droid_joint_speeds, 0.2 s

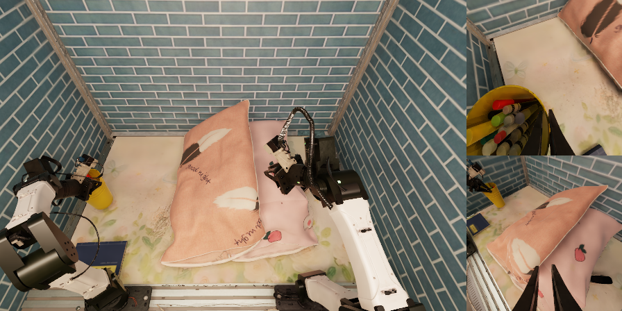R joints 10 66 80 -58 -27 -23, 279 -176 328, 55 57 -61, 71 -70 -1, 20. L joints 36 90 68 -42 35 53, 348 436 157, 63 -26 -73, -41 -91 -3, 9. Camera -118 -61 883, 64 -1 -77, -1 -100 0

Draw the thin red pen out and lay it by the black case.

[0.20, -0.03, 0.05, -0.14, -0.05, -0.07, 0.79, 0.00, -0.04, 0.50, -0.55, 0.01, 0.00, 1.00]
